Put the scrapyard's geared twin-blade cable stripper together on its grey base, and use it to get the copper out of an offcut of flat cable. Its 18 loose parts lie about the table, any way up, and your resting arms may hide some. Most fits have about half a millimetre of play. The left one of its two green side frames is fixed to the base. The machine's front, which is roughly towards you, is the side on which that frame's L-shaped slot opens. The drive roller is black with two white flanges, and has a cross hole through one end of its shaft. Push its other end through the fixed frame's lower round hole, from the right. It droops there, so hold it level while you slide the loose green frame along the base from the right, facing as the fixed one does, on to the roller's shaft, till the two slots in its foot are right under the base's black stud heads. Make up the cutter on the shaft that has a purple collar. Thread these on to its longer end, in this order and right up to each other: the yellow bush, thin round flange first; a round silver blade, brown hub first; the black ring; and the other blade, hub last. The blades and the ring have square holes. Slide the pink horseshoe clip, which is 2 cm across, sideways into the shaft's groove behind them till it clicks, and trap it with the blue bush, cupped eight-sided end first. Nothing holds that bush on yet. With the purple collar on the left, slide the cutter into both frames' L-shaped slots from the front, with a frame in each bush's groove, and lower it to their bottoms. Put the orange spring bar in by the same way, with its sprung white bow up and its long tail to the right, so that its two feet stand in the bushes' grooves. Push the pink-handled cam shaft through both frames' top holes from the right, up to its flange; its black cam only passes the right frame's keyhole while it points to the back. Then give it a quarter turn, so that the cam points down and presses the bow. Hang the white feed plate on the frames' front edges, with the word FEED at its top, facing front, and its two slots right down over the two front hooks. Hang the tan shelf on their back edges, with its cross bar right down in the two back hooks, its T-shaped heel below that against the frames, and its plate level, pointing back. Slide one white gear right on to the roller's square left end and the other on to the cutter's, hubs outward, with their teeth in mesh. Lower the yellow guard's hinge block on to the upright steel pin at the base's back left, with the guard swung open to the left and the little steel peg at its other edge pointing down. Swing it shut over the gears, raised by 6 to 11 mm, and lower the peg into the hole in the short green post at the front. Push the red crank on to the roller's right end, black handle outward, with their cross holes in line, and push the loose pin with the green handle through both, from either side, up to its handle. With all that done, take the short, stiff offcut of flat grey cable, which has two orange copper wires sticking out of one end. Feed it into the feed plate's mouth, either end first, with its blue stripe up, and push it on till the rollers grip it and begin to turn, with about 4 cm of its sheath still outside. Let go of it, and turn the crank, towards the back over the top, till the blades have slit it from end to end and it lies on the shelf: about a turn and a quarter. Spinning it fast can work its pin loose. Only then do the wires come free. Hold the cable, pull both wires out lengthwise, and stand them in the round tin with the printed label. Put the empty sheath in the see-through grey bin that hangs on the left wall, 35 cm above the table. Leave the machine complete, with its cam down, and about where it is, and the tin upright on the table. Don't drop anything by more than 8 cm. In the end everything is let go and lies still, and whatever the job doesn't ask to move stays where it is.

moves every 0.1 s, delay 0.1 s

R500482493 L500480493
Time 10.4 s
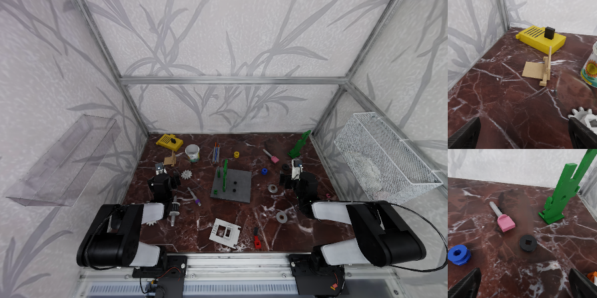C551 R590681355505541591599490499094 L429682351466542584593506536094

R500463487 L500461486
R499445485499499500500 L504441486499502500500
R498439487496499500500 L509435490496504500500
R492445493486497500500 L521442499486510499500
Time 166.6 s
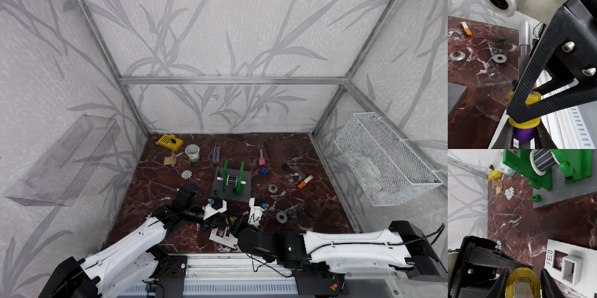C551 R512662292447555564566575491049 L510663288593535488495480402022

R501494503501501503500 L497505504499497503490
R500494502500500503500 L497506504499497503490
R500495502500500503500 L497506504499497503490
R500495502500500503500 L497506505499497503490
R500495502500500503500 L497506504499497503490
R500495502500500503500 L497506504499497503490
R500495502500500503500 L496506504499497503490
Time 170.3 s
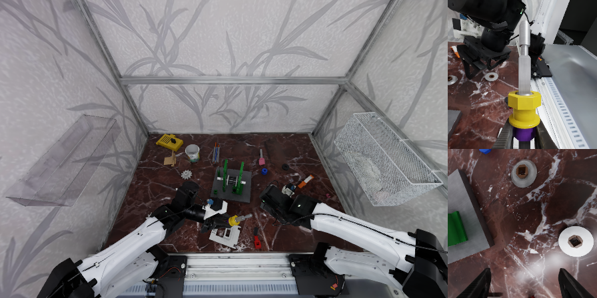C551 R560683307503593537579521442073 L512657286594528482486486402022

R542530475478510486500 L491528510494489512490
R529516479485506490500 L491528511494489512490
R520508484490503492500 L491528511494489512490
R515503487494501493500 L492527510495490511490
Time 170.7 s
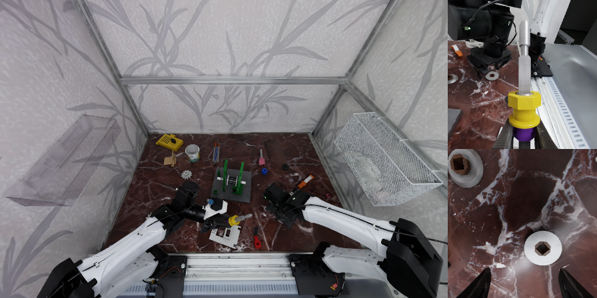C551 R567690304510597523575508434073 L511657286594529483487485402022

R514501489495500493500 L492526509495491511490
R514501489496500493500 L492525509495491511490
R514501490496500493500 L492525508495491510490
R515501490496500493500 L492524509495491510490
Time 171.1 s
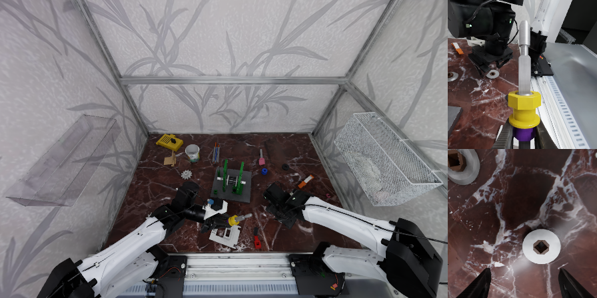C551 R567690304510597522575508434073 L511658286594530483488484402022

R515501490496500493500 L492524509495491510490
R515501490496501492500 L492524509496491510490
R514501490496501492500 L492524509496491510490
R514501490496501493500 L492523509496491510490
R514501490496501493500 L492523509495492510490
R514500490497501493500 L492523509495492510490
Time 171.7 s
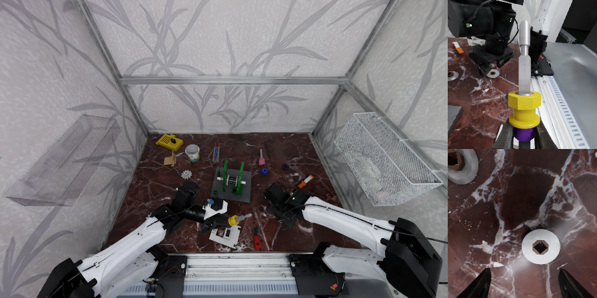C551 R567691304510597522575507434073 L511658286594530483488484402022

R514500490497501493500 L493523509496492509490
R514500491497501493500 L493522508496492509490
R514500491497500493500 L493522508496492509490
R514500490497500493500 L493522508496492509490
R514500490497501493500 L493522508496492509490
R514500490497501493500 L493522508496492509490
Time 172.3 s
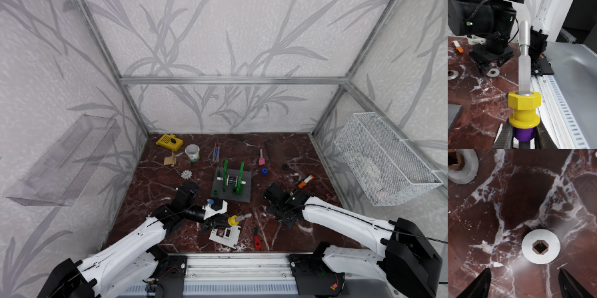C551 R567691304510597522575507434073 L511658286594531484489484402022

R514500491497501493500 L494521507496493508490
R514500491497501493500 L495517506497494507490
R514500491497501493500 L497511505498496505490
R514500491497501493500 L498506504500497503490
